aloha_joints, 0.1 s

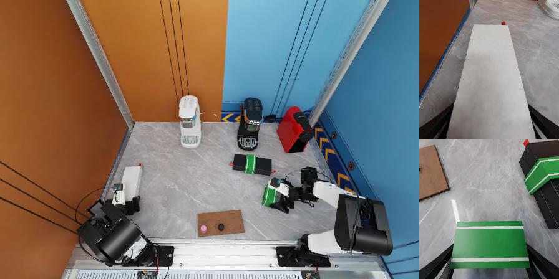R joints -10 83 34 -31 -42 -76, 238 -235 36, 23 63 -74, 94 -34 0, 94. L joints 54 78 12 17 37 35, 232 453 13, 78 6 -62, 8 -100 0, 94. Camera -123 59 877, 64 1 -76, 1 -100 0
[0.939, 1.365, 0.210, 0.298, 0.637, 0.613, 0.99, -0.172, 1.445, 0.591, -0.546, -0.729, -1.333, 1.00]

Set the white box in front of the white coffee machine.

[0.939, 1.365, 0.210, 0.298, 0.637, 0.613, 0.96, -0.172, 1.445, 0.591, -0.545, -0.729, -1.333, 0.96]
